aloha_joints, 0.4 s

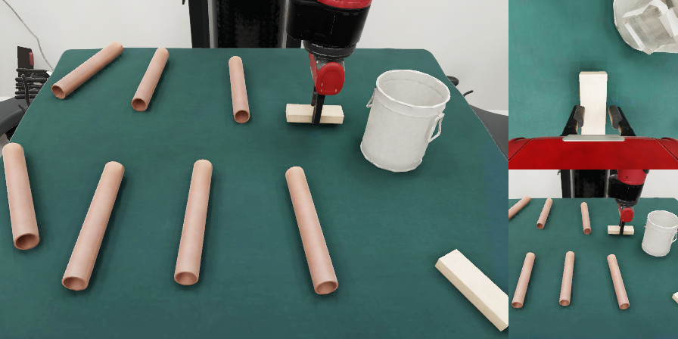R joints -3 -25 0 101 -14 15 21, 515 116 31, 0 -1 -100, 100 0 0, 29. Camera 1063 0 404, -73 3 -68, 0 100 3
[-0.051, -0.444, -0.007, 1.769, -0.248, 0.260, 0.363, 0.70]

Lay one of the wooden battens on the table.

[-0.050, -0.431, -0.007, 1.760, -0.250, 0.257, 0.361, 0.44]
